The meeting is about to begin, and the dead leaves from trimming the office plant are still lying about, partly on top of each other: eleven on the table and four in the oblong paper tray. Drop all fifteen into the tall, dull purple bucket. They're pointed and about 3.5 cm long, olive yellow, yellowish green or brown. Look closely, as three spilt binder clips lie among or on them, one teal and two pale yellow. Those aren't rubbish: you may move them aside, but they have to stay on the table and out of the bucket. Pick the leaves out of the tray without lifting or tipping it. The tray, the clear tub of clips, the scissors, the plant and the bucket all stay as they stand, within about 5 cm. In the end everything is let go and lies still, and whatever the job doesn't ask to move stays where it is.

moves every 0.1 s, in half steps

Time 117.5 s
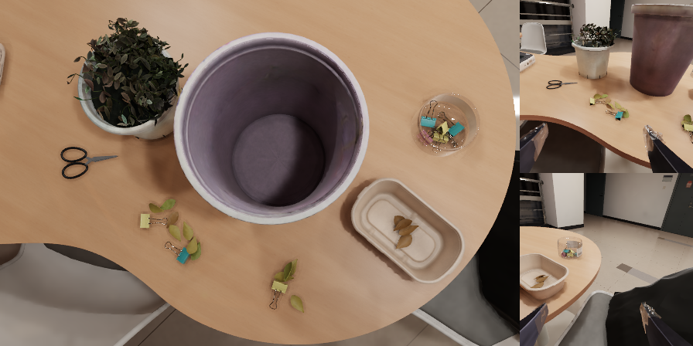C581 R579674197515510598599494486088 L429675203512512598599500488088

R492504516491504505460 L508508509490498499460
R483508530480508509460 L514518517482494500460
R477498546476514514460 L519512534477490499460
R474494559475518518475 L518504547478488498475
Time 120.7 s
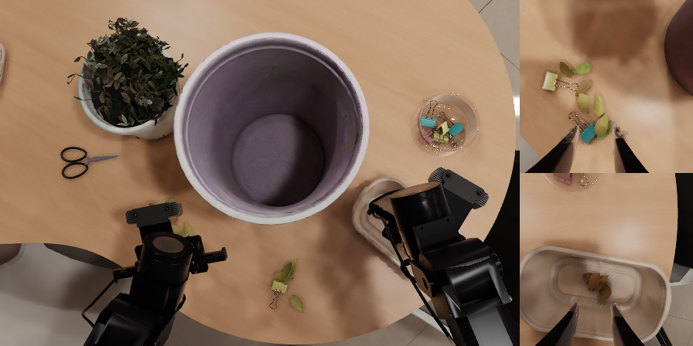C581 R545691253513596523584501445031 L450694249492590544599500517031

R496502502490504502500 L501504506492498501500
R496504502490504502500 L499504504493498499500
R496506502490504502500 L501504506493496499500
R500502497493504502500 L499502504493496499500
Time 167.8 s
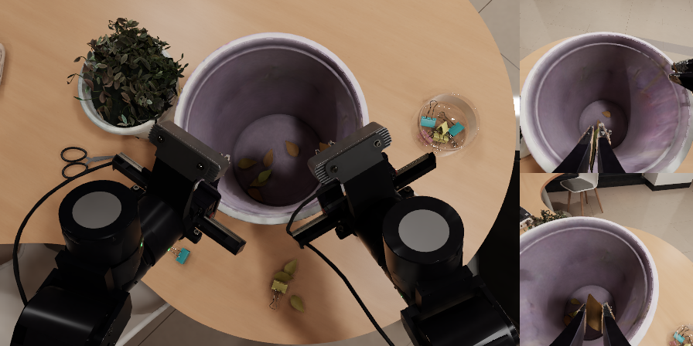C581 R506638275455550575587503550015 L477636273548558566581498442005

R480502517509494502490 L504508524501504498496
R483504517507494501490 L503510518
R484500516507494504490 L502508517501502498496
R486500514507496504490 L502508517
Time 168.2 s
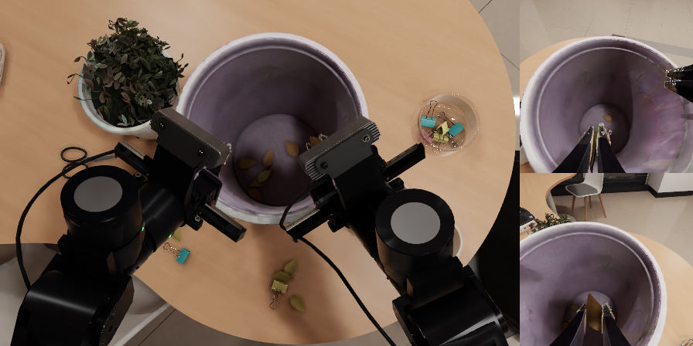C581 R504638277452546575585502553015 L478637276549557566581498442005

R488500514507494504524 L504506517504502498535
R488504514509494502524 L503508515504502498535
R491508511506496502518 L503506513503502500524
R495504509 L501502508503502500506
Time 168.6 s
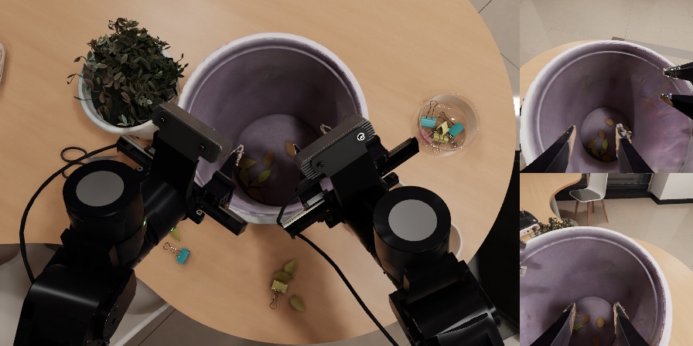C581 R502639279450544575583501555037 L478637278549556567581498441037

R498498506 L501506506
R497498503 L501508506
R499498504 L501506506
R499500504 L502504504
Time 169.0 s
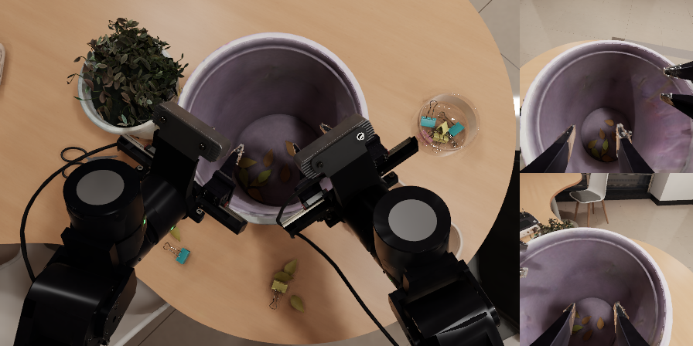C581 R502639279450543575583501555037 L478637278549556567581499441038

R497500503 L500504503
L500504503
hold
hold
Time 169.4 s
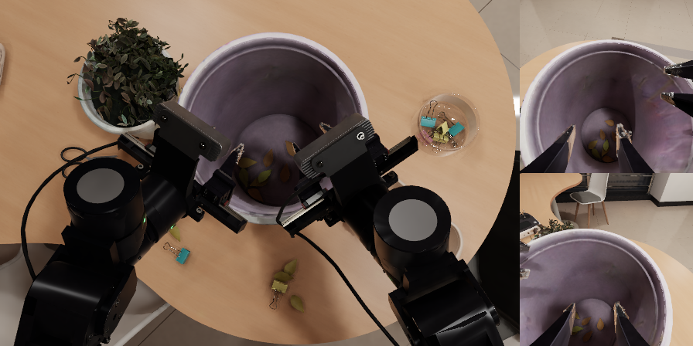C581 R502639279450542575583501555037 L478638279550556566581499441038

R508500475493500496500 L486498483493490499500
R514498449485502493500 L471496466486480501500
R516500428482504490500 L457494451483474502500
R515498419485506490500 L453494447486474501500
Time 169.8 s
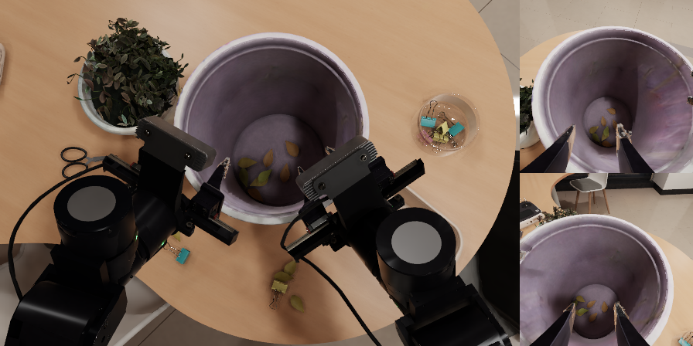C581 R504639270452550572583501555037 L473638273542561567586496450038

R516506422485506490500 L451502449484474500500
R513518425482508490493 L452514452483474502492
R512526427482508490493 L453522453483474502492
R510530425482506490500 L451524456485474503500
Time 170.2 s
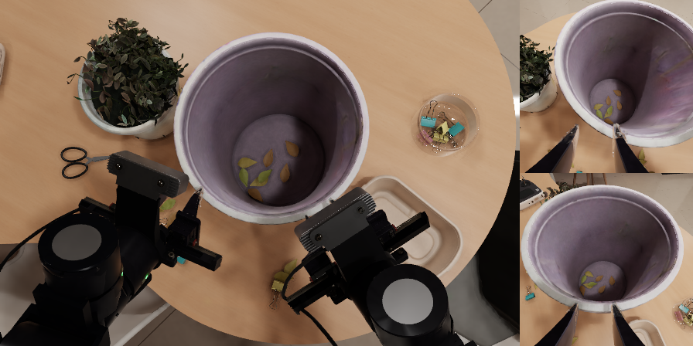C581 R505642255457560567585501553031 L465641264532568566593493463031

R509536430482508490500 L452530460485472503500
R507542433482508490500 L453536463485472503500
R503544434482508490500 L454540464483474502500
R502550439483508489500 L458544470483474502500
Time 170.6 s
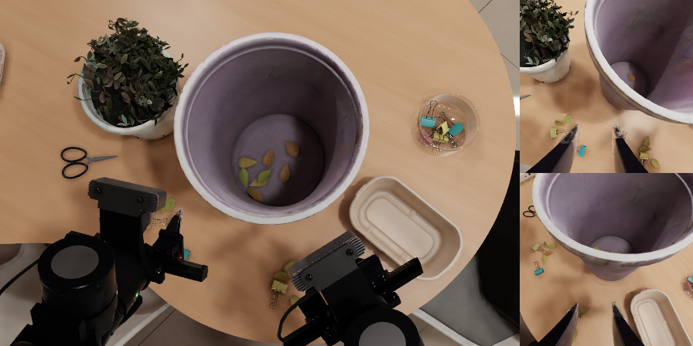C581 R505650242463570561586502551031 L457648257521575563597491478031

R502554442485508490500 L461548472485472503500
R502556444485508490500 L462552474485472503500
R500556450485508490500 L465556479487474503500
R499560455485508490500 L466560485487474503500
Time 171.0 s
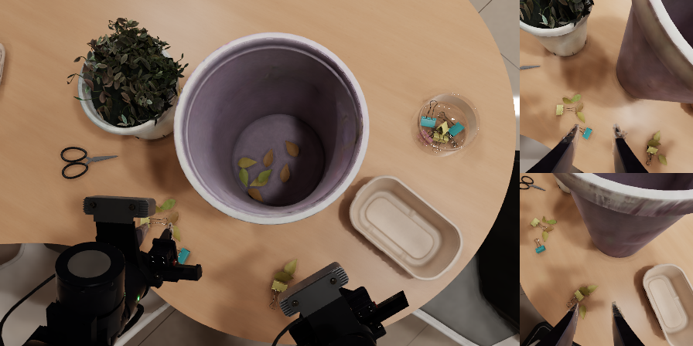C581 R503660232468577555588501548031 L451660252510582557599492494031

R500564456485508490500 L467564486487474503500
R503546469490506494500 L475544489493480502500
R501544474490506494500 L478548492493480502500
R499554476490508494500 L480556496490478502500
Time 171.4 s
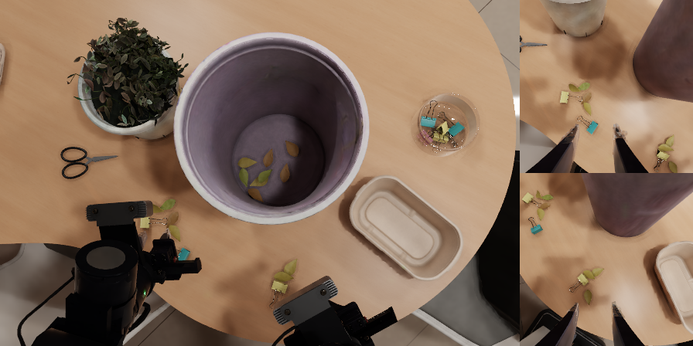C581 R502670225473583549589502546031 L447670250503585552600493506031

R496570471486508491500 L475570495487476503500
R500556479489506491500 L481556497490480502500
R499556486489506491500 L486556498490480502500
R498566490489506491500 L489562501489478504500
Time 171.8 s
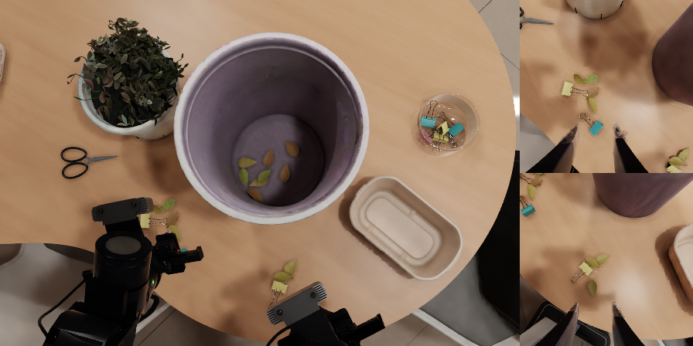C581 R501681221477587544590501544031 L445682250497589546598494518031

R497578487486506488500 L487576500486476504500
R500560487489506491500 L488558498489480504500
R501548496492506494500 L493546502492484504500
R503542503492506494500 L496540502493484505500
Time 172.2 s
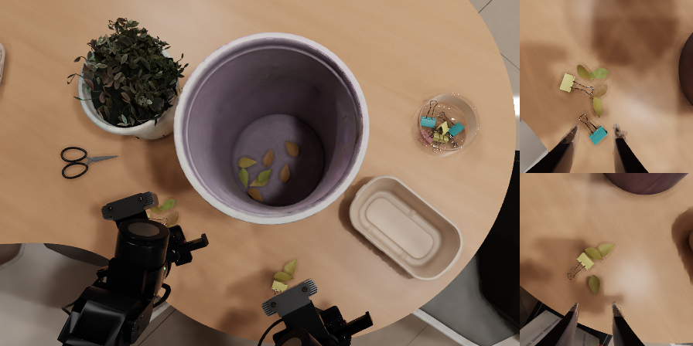C581 R500692220482591538591501542031 L444693250491592539596497529031

R504544501492504491500 L496538502493486505500
R506534499494504492500 L496528502495488503500
R504524501495504496500 L496520502497490503500
R504520501495504496500 L496518502496490505500
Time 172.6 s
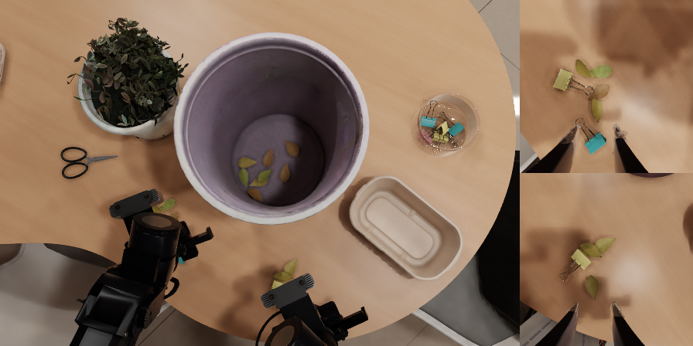C581 R500698220485593535591500541031 L444699251489593535594498534031

R504518501495502496500 L494516501496492505500
R504518498495502496500 L494516498496492505500
R504518498 L494514498496492505500
R503518500495502496500 L494514498496492505500
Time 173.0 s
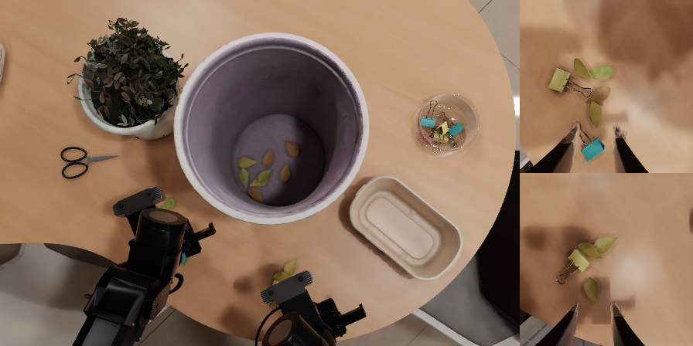C581 R500701220486593533591500540031 L444702251488594533593499537031

R504514498 L494510498496494505500
R505510497 L494504495497496503500
R507504495 L494502495
R505504497 L494500495
R505504497 L494500495
R505504497 L494500495
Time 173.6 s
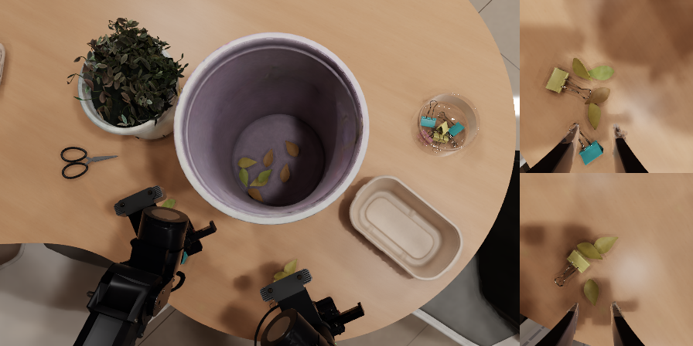C581 R500703220486594532592500540031 L444703252487594533592499538031

R505502497 L495500493
R504502498 L494500495
L495500496
hold
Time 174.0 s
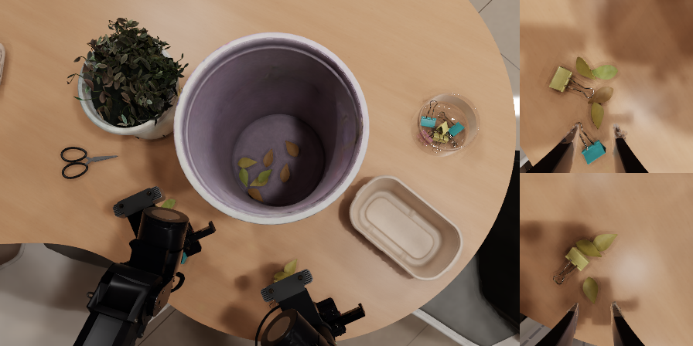C581 R500703220487594531592499540031 L444703251486594532592501539031

hold
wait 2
R486518507501488498500 L496518507499504502500
R473538514501476498500 L493538512500508503500
R475546511502480501500 L495548512502508501500
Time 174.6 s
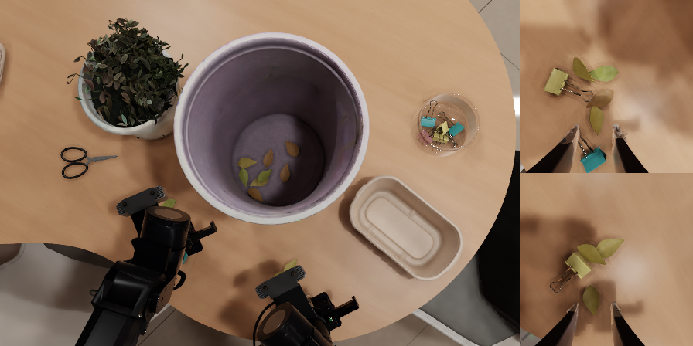C581 R498708221487594531589498545031 L443707251486594532593502537031

R486540504500490503500 L496546507
R494530501 L501534506
R498528496 L504530501
R498518496 L504520501
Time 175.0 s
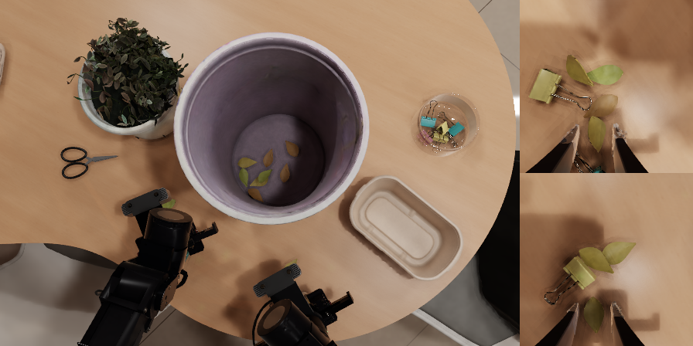C581 R497713222485594531588498547031 L443713252486593533593502536031

R498512496 L503514503
R499512494499498502469 L501514498498502499470
R501512493497498500469 L503514497496502499470
R507512495497498497484 L498514493494500501484
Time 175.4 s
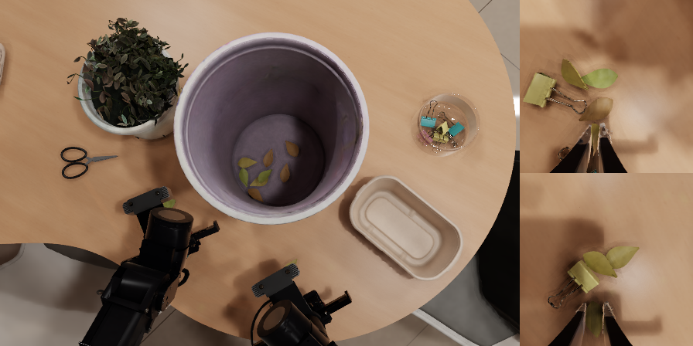C581 R496713222483593532588500548016 L444713253486593535593500536007

R508512494497498497485 L498514493494500501494
R506510492497498497485 L498514493494502501495
R506510492 L498512493494502501495
R505490494 L495492493
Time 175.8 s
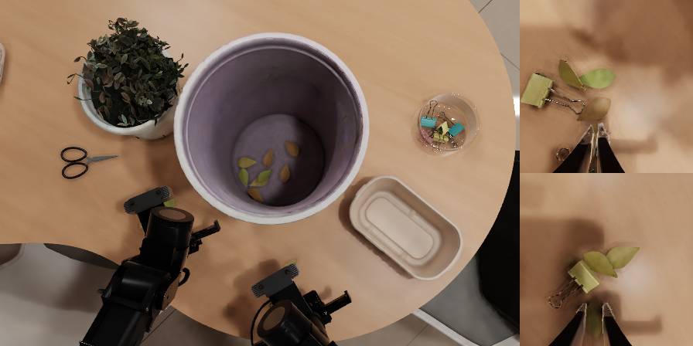C581 R496713222483593532588499548016 L444713253487593534593500536004

R505470497 L494470495
R504434498 L494434495
R499402502 L501402506
R497426500 L505422507505500497497
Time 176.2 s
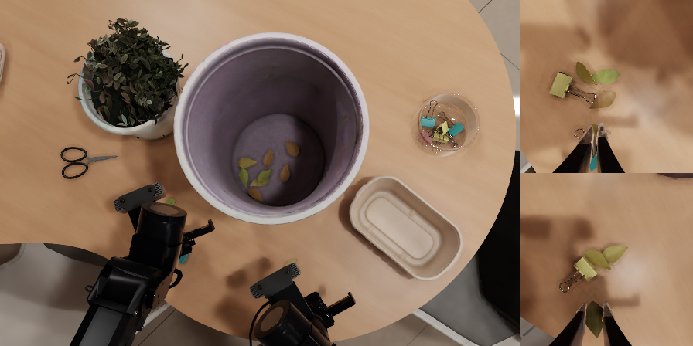C581 R497702222484594531588499548016 L443703252486594531593502536004

R500468497 L503464503
R501496496 L503492500
R497496497 L503492503
R496496499 L503492505
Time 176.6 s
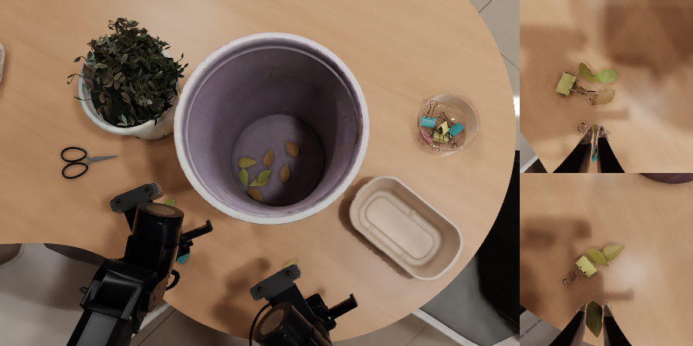C581 R497700222485594530588499548016 L443701252486594531593502536004

R496496499 L503492505
R497496500 L503492505
R497496500 L502492504
R497496500 L502492504
R497496500 L502494504
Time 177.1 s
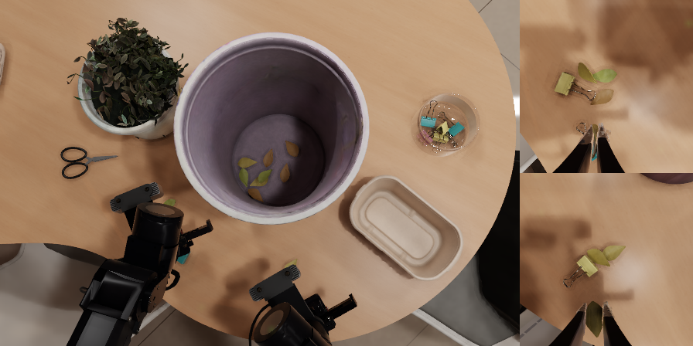C581 R497700222485594530588499548016 L443700252486594531593502536004

L502496504
hold
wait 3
R501466498508498506490 L498470496507510501497
R505436494515496510490 L496440492516518500497
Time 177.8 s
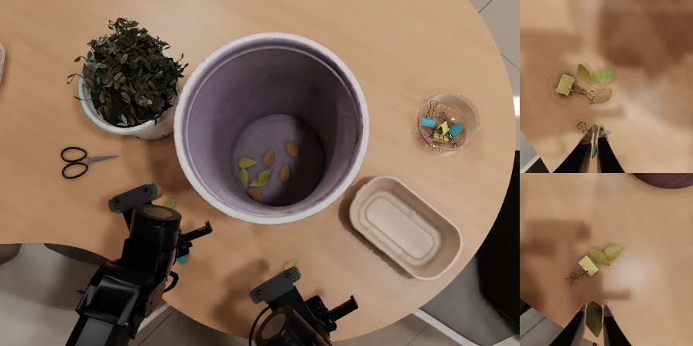C581 R497696221482593533587500549016 L443696252488593535594500533004

R508404499521494515490 L496410492520526498497
R513394506523494514490 L499400494521530500497
R519394521523494514490 L508400494520532501497
R523396532521494512490 L515402494517532501497
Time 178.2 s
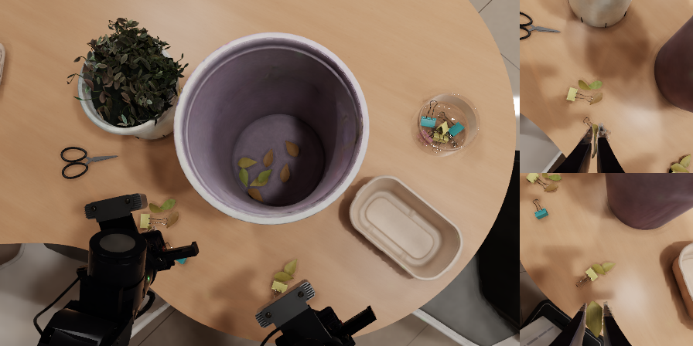C581 R498674224471584546585501553016 L444676252497586550599494515004

R522398542520492514490 L523402501517530501497
R523402550521492515490 L527402505518530500497
R521410562521492515490 L537406512518532500497
R518414572523492514490 L546410517518532500497
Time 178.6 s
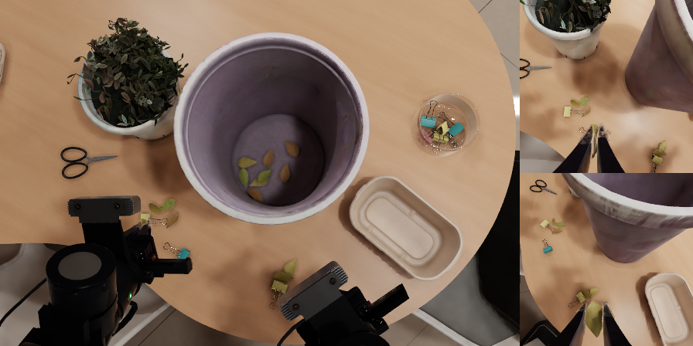C581 R503654235460573556583502556016 L449655254508578562600492496004

R512422583523492514490 L556418526520532501497
R510436591521490515490 L561428536517532501497
R503456586518492513490 L559454539514528502497
R498468577517492511490 L553472539512524502497
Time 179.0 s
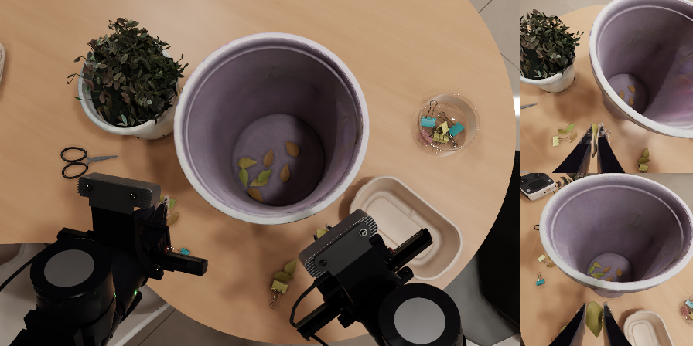C581 R505642252452560564581502559016 L459641261521569569597494477004

R497474573515492510490 L552478541512520502497
R496484549509494508490 L535488527507514501497
R493492549509496508490 L535496530507514501497
R490494559511496509490 L542496540508516499497
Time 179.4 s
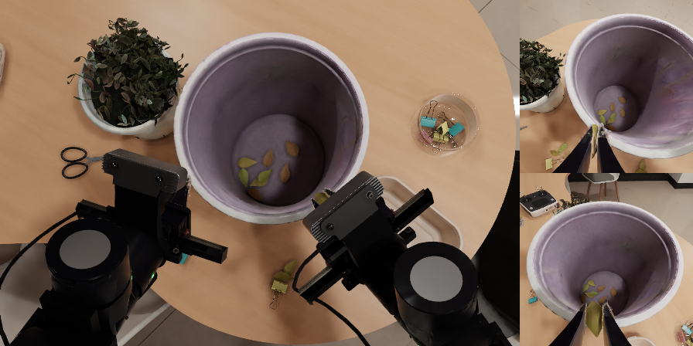C581 R504638262446553566578502562016 L466637267527565571595495468004

R490496565511496509490 L544500544510516501497
R495498556509496508490 L539500538508516499497
R496498530506496505490 L525498521506510499497
R492500525507496504490 L520502519506510499497
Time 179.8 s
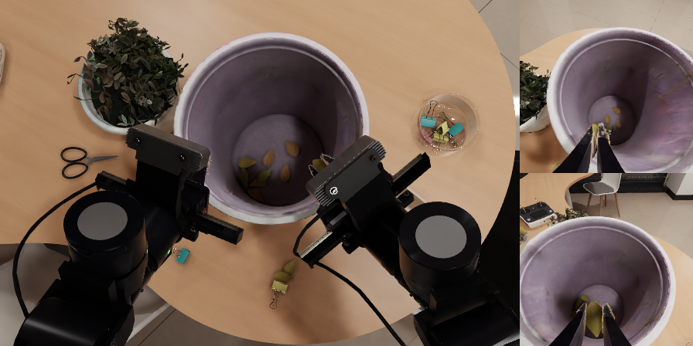C581 R504638271444547568578502563016 L472637273533562572592496461004

R488502527509496505490 L519506521507510501497
R490506531508498506490 L523508522506510499497
R495506527505498504490 L520508519506508499497
R496502523505498504490 L517506517506508499497
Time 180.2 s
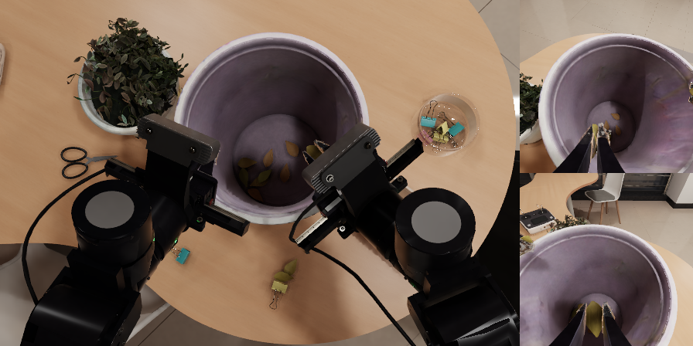C581 R503638275442543569577501564016 L474637276536559572590498457004

R496502520505498504490 L516504516506508499497
R495504519505498504490 L516506516503508500497
R496506517506498505524 L514506514506508499535
R496506517508498506524 L514508512506510499535
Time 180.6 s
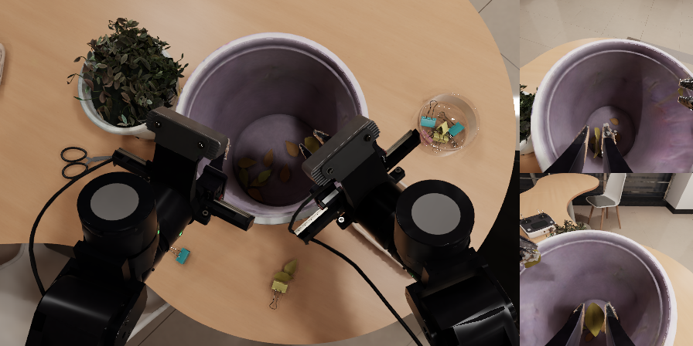C581 R502638278440540570576501565027 L477638278539557572588499453023

R497504513505498504518 L511506509506508499525
R499500507 L508500506504504498506
R499502504 L505502504
R499506504 L503500503
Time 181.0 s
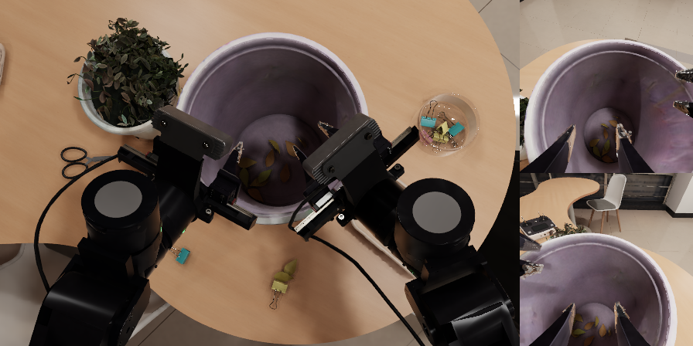C581 R502638279439538570576501565038 L477638279541556572587499452038

R499506504
R499506504
R500504503
hold
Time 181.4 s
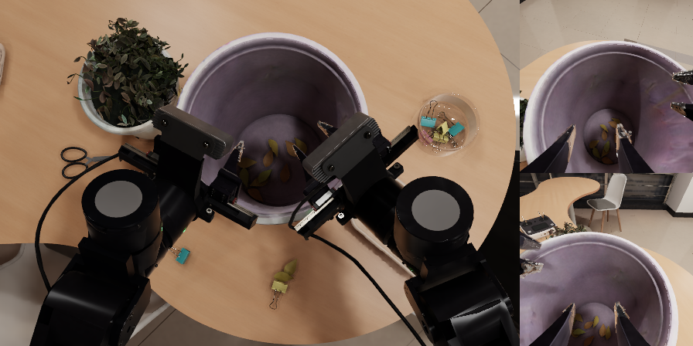C581 R502639279439538570575501566038 L478638279541556572587499451038

hold
R504500477491510498500 L484498484497502503500
R510498451481520497500 L469496469492504506500
R509498430477526496500 L452496460491504508500
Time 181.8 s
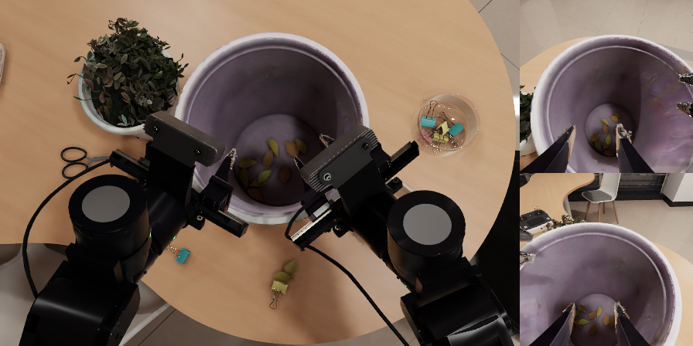C581 R502640274445544571580503560038 L474638276541558570587499450038

R509496421480526496500 L446504455489502507500
R509506427480526496500 L449510458489502507500
R505522431478526495500 L451520465489504507496
R502530432478526495500 L450528466489504507500
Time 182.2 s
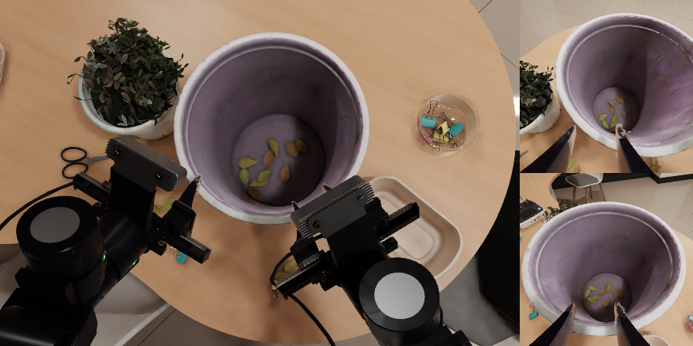C581 R502640259456554572587507548038 L464639268540564566586499449036

R500530432480526496500 L450530469489504507500
R499536436480528496500 L454536474489504507500
R497542438478528495500 L455542478489504507500
R496546442480526493500 L459546481489504507500
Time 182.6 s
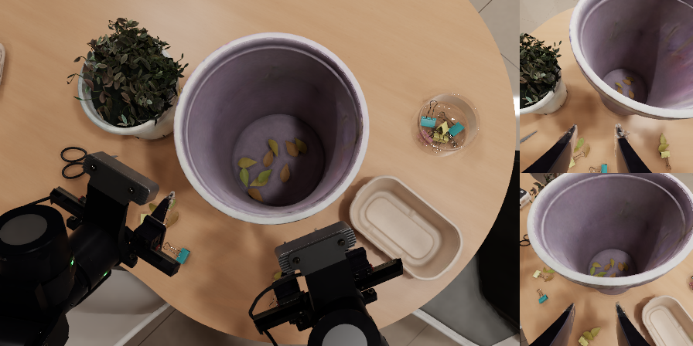C581 R499647247468564570594509534038 L454646264538569561585499448035

R496552445480526493500 L463550485491504505500
R495554449480528493500 L465552489491504505500
R496554452481528495500 L467550493493504505500
R493562458481528495500 L470556496493504505500
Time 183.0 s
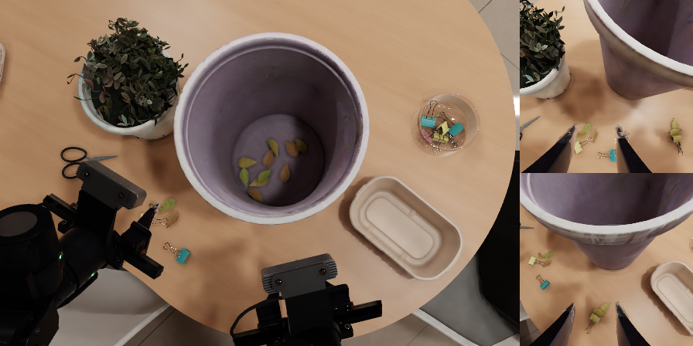C581 R496656237479573566598510519038 L447656262536574556585499447035

R492570462480526493500 L474564499493504505500
R492574462481526492500 L473568501493504505500
R499554473485520493500 L480550502495504503500
R500552479487520494500 L485556506493504505500
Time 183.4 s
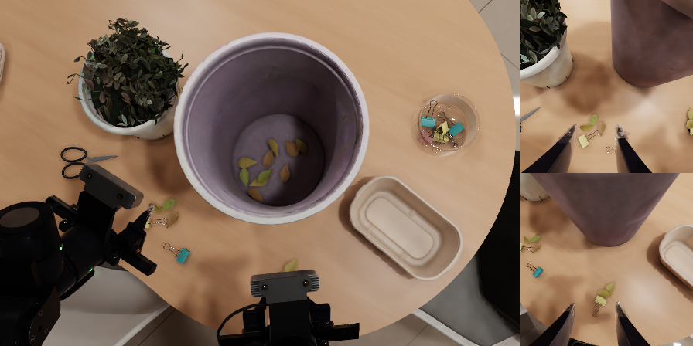C581 R492668231489580559599509506038 L442667262535577553584499446035

R498562480485522493500 L488568505492504504500
R492574475484524492500 L485582506491504505500
R497554479488518493500 L488562505492502504500
R502552488488520493500 L494560508495502503500
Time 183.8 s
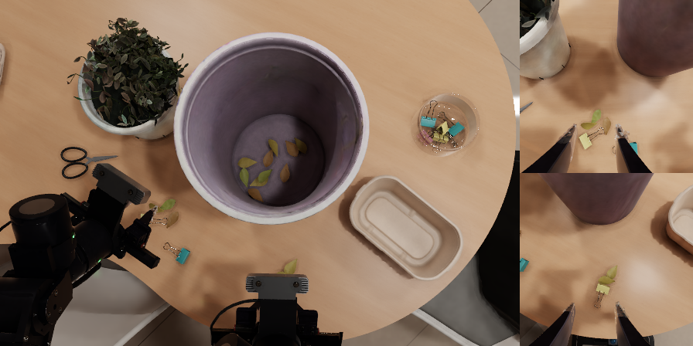C581 R490680227497586551600507495038 L440679263534580549583499444035

R502558494486522491500 L495568509493502505500
R501574490485524490500 L492580509491502505500
R503558487486518491500 L492564506491502505500
R505544494490516494500 L495552506493502505500
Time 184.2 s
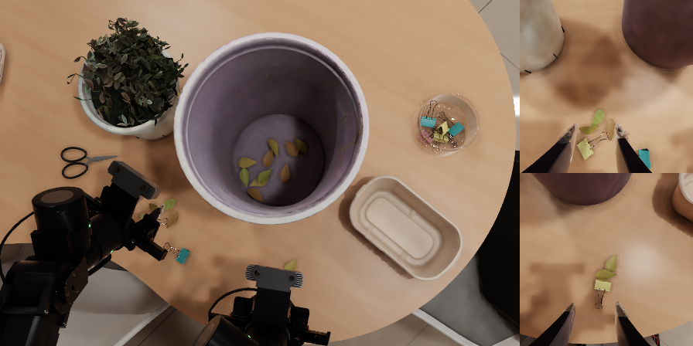C581 R488691226505590543598503483038 L439691264533583545582498443035

R506536499491514495500 L499546504495502503500
R508540499491512492500 L500546503495500503500
R510534498491510492500 L502542501493500505500
R508526496492508494500 L502534501495500503500
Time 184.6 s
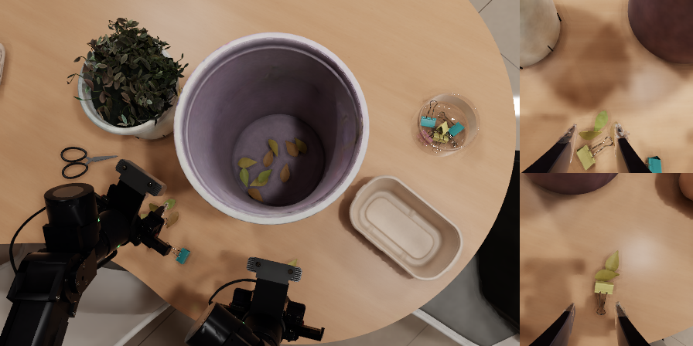C581 R488698227509592538597500476038 L439697265531585543582498443035

R510520498494508495500 L502528501
R511518496494506495500 L502524501497500503500
R511518496495506493500 L501524498
R510516498495506493500 L500526497495502503500
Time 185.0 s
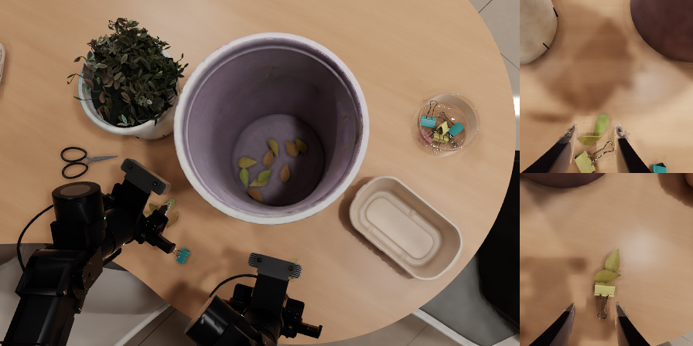C581 R487701227510593535596499473038 L439700266531585543582499443035

R509516495495506493500 L500526497493502502500
R511512496497504495500 L500520497
R511508496497502495500 L500512497
R511504496 L500508497
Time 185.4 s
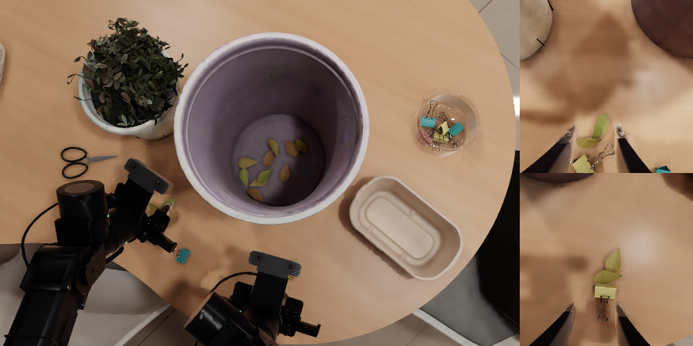C581 R487703227511593534596499472038 L439702266531586542582499443035

R512502495 L501508496
R512500495 L501508496
R512502495 L500508497
R512502495 L500506497
R510500498
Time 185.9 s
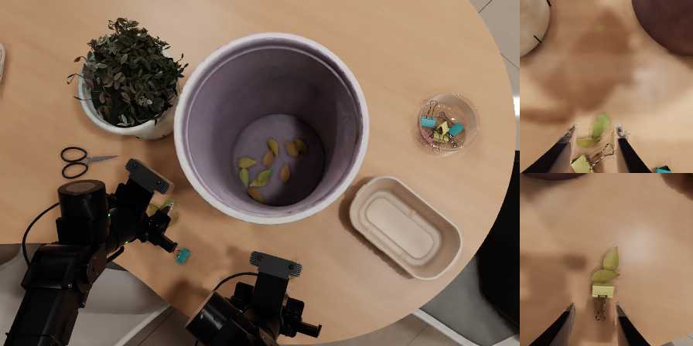C581 R488703227512594533596497472038 L439703266531586541582498442035

R507500498
R504500501
hold
hold
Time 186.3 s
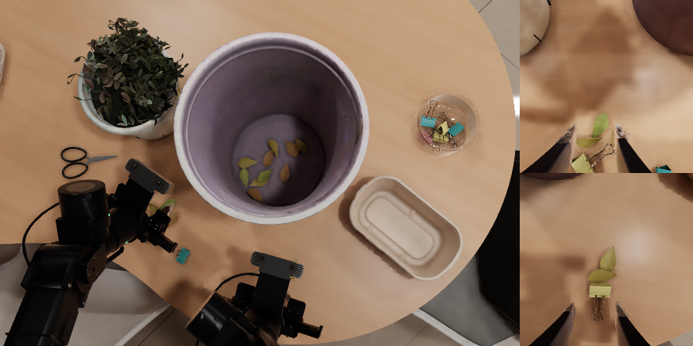C581 R488703227513593533596496471038 L439703265530586540582498443035

hold
hold
R505518509502500501506 L506520505
R510538519502502501506 L512538510
R506540518 L511546509
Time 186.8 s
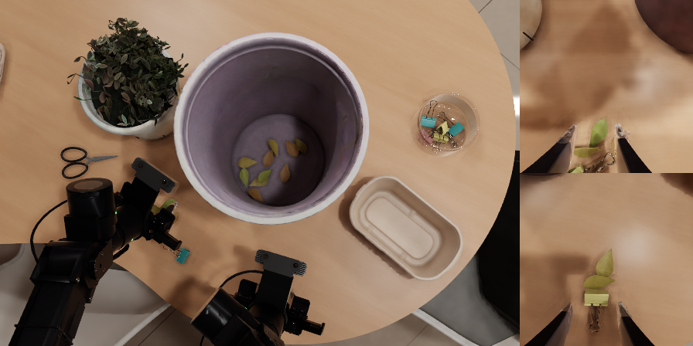C581 R490708228514593533595496470043 L441708266530587540581498442035

R498534512 L505542504
R497526503 L499532502
R494520501 L496526499
R494510501 L496516499
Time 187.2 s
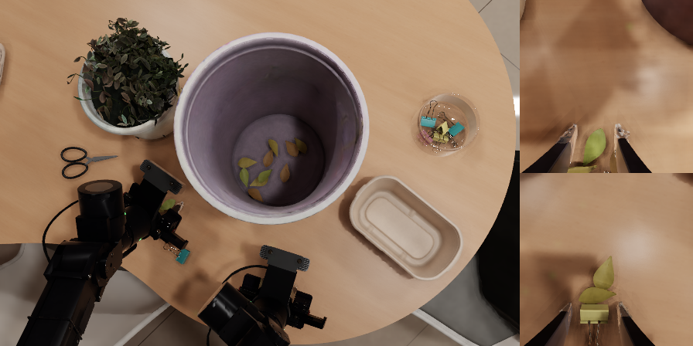C581 R491712229514593533595497469043 L441713267531586541581499441034

R496506499 L495516496
R497504500500496500460 L496516492497498500466
R496502499500496500460 L496516492497498500466
R496500499500498500471 L498516490494498501481
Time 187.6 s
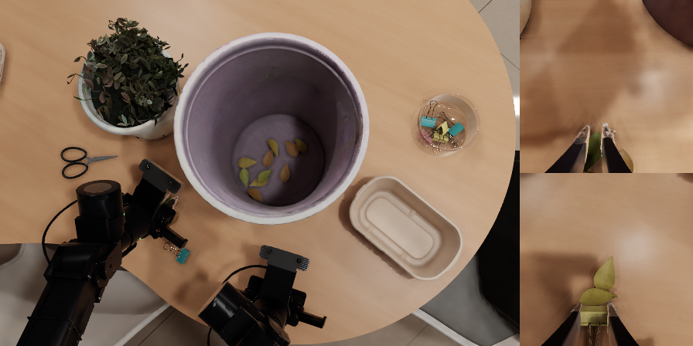C581 R490712229514593534595497470024 L441713268531585543581500441012

R496502499500498500477 L497514487494498501489
R497502500500498500477 L497516487494498501490
R499500502500498500477 L496516489494498501490
R498488499 L498494490493498502490
